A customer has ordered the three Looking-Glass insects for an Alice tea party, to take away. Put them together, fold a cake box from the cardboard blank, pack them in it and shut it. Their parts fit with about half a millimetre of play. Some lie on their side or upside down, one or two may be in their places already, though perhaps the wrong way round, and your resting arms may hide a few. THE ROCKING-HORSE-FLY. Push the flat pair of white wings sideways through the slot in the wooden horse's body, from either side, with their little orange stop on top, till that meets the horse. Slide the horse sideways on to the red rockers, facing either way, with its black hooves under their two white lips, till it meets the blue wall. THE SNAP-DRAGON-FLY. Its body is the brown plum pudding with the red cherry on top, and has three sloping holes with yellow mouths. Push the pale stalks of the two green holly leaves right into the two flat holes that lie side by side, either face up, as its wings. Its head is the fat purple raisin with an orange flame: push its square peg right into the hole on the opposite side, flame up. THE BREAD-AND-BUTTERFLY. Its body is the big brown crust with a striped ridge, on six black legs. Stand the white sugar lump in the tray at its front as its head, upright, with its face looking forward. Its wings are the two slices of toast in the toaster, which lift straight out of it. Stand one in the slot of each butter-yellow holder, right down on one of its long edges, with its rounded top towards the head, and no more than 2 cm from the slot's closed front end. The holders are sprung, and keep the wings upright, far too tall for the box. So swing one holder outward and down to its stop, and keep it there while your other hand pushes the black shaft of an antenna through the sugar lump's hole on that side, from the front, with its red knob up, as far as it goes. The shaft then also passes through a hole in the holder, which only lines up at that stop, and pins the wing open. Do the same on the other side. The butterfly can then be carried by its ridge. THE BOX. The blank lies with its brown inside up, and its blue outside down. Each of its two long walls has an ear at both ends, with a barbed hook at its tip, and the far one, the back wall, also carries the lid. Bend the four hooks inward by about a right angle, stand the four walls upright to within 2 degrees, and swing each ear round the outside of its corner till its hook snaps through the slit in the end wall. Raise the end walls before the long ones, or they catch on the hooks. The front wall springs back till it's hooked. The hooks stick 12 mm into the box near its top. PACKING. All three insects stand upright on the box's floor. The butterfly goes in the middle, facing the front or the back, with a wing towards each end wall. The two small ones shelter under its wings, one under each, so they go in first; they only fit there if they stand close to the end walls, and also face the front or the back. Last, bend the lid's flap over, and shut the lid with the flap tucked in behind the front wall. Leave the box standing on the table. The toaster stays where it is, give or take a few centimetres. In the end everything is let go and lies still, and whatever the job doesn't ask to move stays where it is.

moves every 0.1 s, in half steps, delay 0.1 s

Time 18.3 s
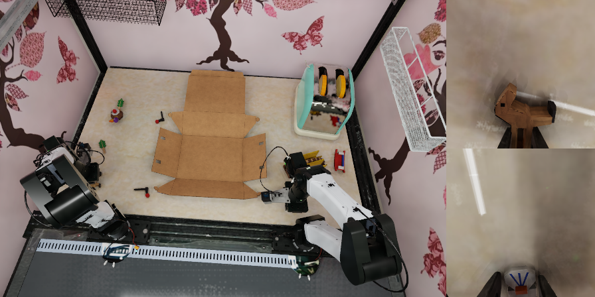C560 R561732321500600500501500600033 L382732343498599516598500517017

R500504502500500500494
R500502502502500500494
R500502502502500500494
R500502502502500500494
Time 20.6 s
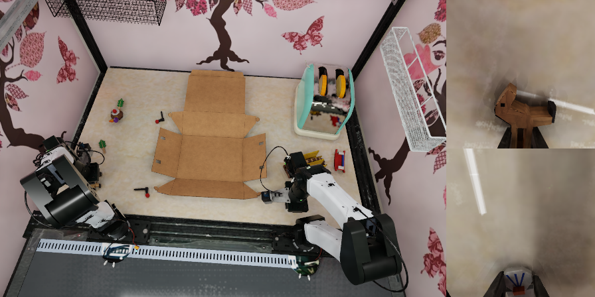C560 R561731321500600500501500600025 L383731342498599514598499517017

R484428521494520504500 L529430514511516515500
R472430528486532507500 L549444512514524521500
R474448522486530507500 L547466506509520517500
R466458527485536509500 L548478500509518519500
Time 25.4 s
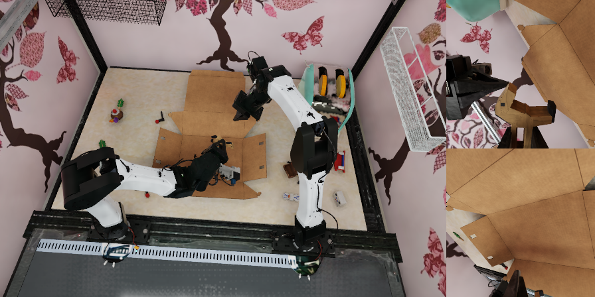C560 R510696388449586502580549464000 L500696366537526589443582500017

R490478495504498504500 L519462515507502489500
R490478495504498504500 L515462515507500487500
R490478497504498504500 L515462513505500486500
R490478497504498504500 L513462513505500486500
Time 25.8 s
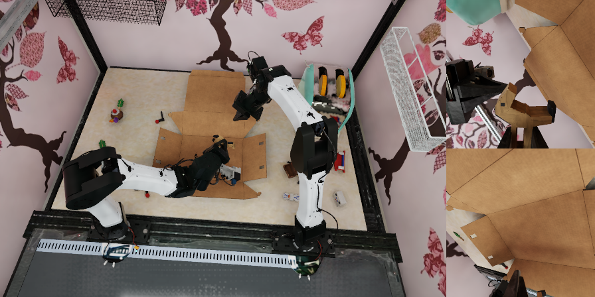C560 R510695388449586502580549464000 L501696366538525589442581502017

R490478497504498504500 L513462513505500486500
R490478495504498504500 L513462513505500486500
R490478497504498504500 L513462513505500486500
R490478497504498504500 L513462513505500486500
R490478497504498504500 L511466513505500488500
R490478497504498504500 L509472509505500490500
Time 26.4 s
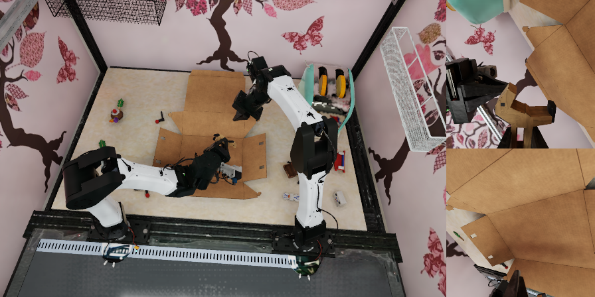C560 R510695388449586502580549464000 L502695366538524589443582502017

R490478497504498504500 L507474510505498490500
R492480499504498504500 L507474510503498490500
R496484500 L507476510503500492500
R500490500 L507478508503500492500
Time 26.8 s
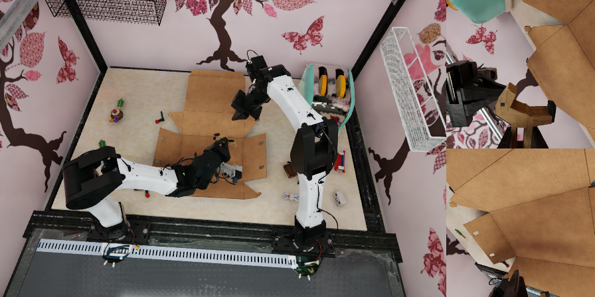C560 R509693388448585503579550466000 L502694366539523589444583503017

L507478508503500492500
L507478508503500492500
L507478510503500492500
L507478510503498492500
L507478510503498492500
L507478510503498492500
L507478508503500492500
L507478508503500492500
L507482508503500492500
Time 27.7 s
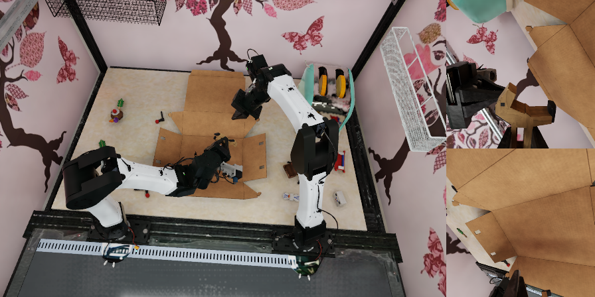C560 R509693388447585503579551466000 L503693366539523589444583503017

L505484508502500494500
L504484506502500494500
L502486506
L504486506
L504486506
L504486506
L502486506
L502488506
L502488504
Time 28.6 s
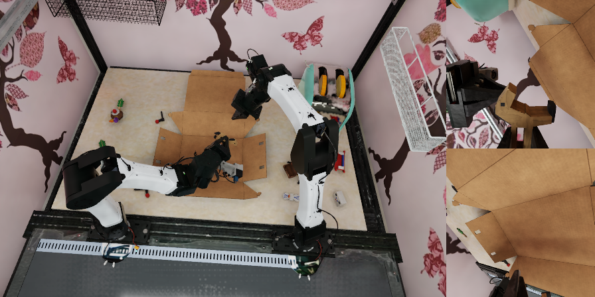C560 R509693388447585503579551466000 L503693367539522589445584503017

L502490504
L502488504
L502488502
L502488504
L502488504
L502488504
L502488502
R515472485510486493540 L502488502
R530444472517474489540 L502490502
R545432456525464484531 L502492502
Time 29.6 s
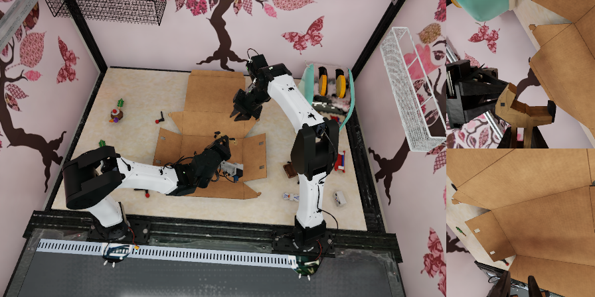C560 R509691387447585503580551469029 L503692367539522589445584503017

R554438448527458480509 L502492502
R562464443524456474505 L502490502
R564486447520454472500 L502490502
R564504449518454471500 L502492502
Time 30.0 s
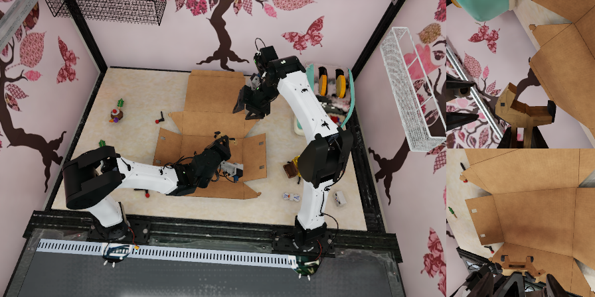C560 R515678380451587507587549495048 L503692367539522589446584503017

R564512445518452471500 L502492502
R564520443516452469500 L502492502
R564522443516450471500 L502492502
R562526445514450471500 L502492502
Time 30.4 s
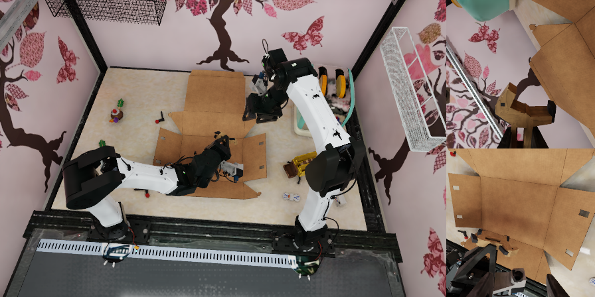C560 R522675371459591507590539521048 L503692367539522589446584503017

R562532445512450471500 L502492502
R562536445512450471500 L500492502
R560540445512448471500 L500494502
R560542445510448471500 L500496502
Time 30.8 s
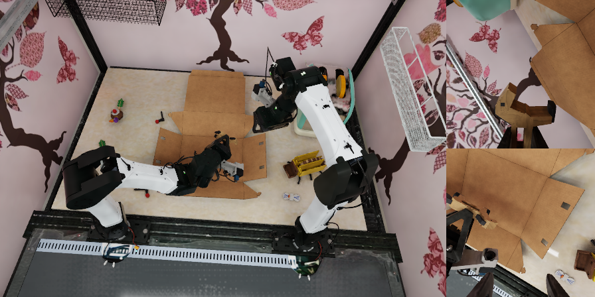C560 R530676362467594506585527546048 L503692367539522589446584503017

R560544447508448473500
R558550447506448473500
R558554447506446473500
R556558446506446473500
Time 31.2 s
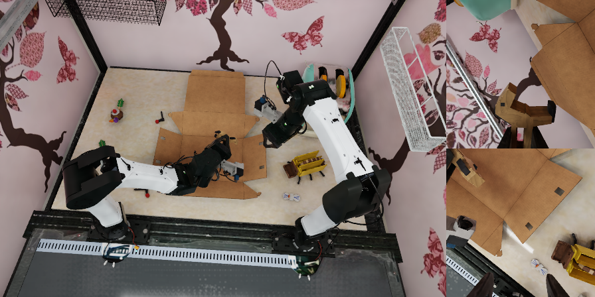C560 R538680353475597505572515568048 L503692367539521589446584503017

R554558450506446473500
R555564452504446474500
R553568452504446474500
R553576452502446476500
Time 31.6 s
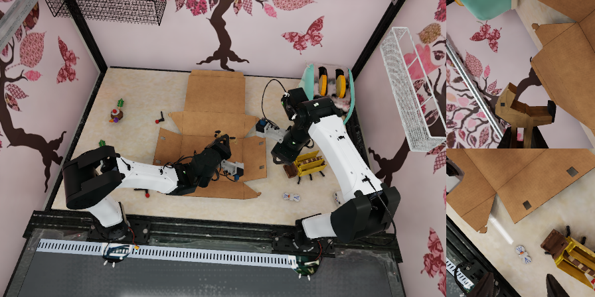C560 R545687343484599504552505585048 L503691368539521589447585504017

R553578452500446476500
R540560471499460482500
R534566475499464482500
R534574473497464482500
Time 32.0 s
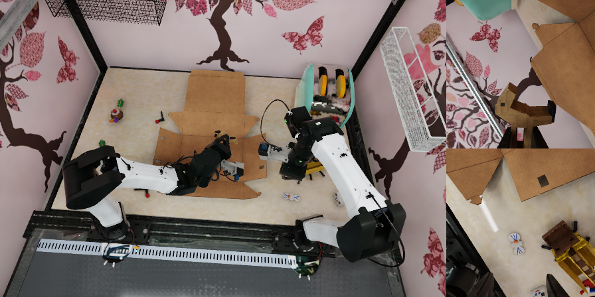C560 R551696336491600503531500595048 L503691368539521589447585504017

R535584465495466482500
R532584472495470484500
R527580482497476486500
R521572486497482488500
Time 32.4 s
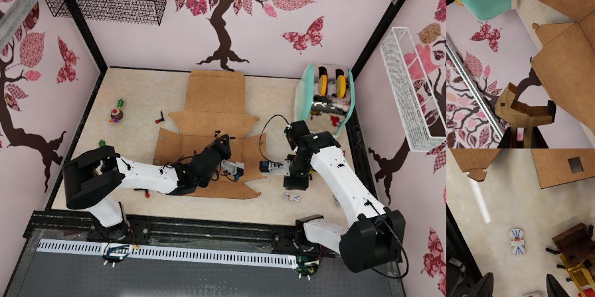C560 R555706330496600501515499599048 L503691368539521589447585504017

R517564493497488490500
R514556495497494492500
R512552495496496494500
R512540495496498494500
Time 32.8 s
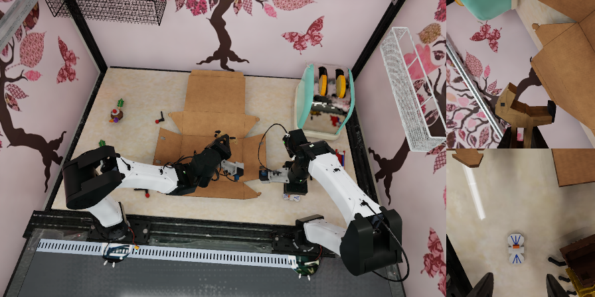C560 R556714330497600503508497600048 L503691368539521589447585504017

R512536493494500494500
R509536491494502494500
R511540487491502493500
R511540485489502493500
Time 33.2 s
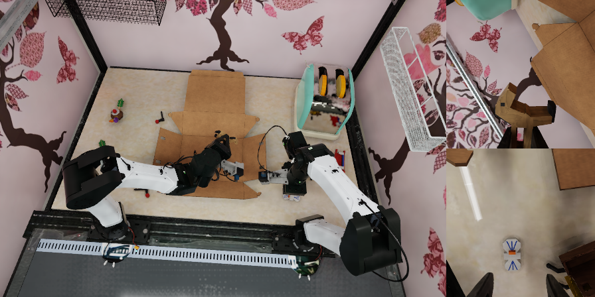C560 R556717331497600505506495600048 L503691368539521589447585504017

R511540487489502493500
R511538487489502493500
R511534485489502493500
R511528483490502495500
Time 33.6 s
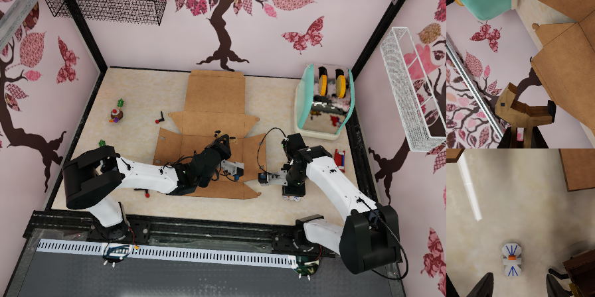C560 R556719331497600505506496600048 L503691368539521589447585504017

R511524483490502495500
R511524481489502493500
R511524481489502493500
R512524479487502493500
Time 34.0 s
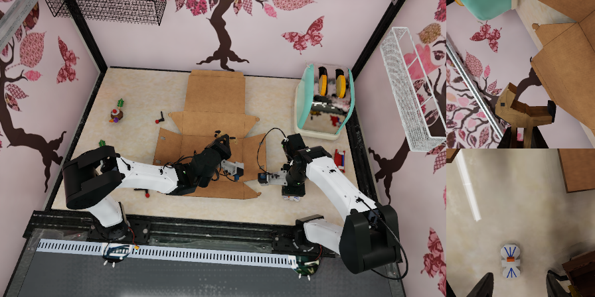C560 R556720331497600505506495600048 L503691368539521589447585504017

R512524479487504493500
R512522479487504493500
R510522479487502493500
R512522479487502493500
R513522481487504493500
R513522481487504493500
R511522481487502493500
R513536481488506495500
R515548481488510495500
R514554479488512495500
R513544481490512495500
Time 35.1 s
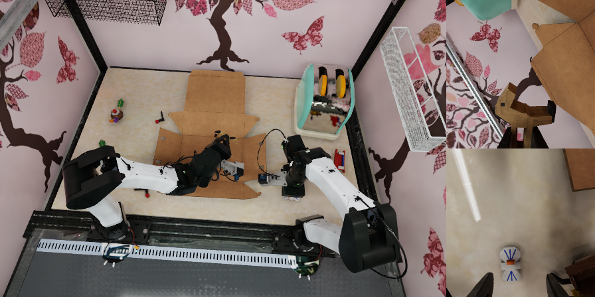C560 R557722331497600505507496600048 L503691368539521589447585504017

R511538485492512495500
R511536485492512495500
R513540483490512495500
R515542481488514495500
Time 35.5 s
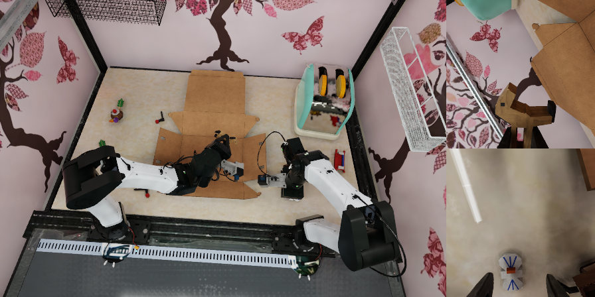C560 R557725331497600505510495599048 L503691368539521589447585504017

R515542481488514495500
R513538481490512495500
R511532481490510495500
R511526481490508495500
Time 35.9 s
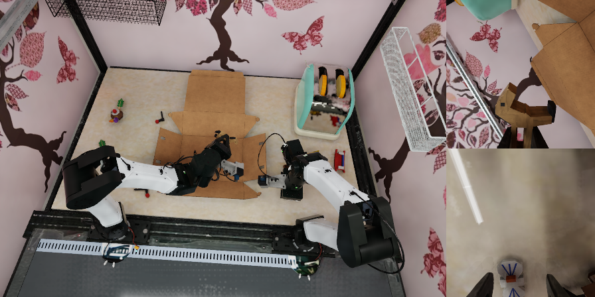C560 R557728331497600505513496599048 L503691368539521589447585504017

R510524479490508495500
R512524477488506495500
R512524475487506493500
R512522475487506493500
